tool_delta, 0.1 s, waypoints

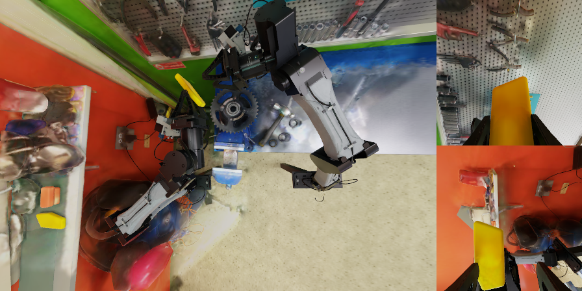R -100 415 196, -97 22 -14, 21 98 5, 63. L -159 399 148, -6 -6 100, -15 -99 -7, 46. Camera 826, -20 98 4, 98 20 0

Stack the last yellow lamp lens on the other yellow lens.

R497495469501502498501 L565517492504510522486
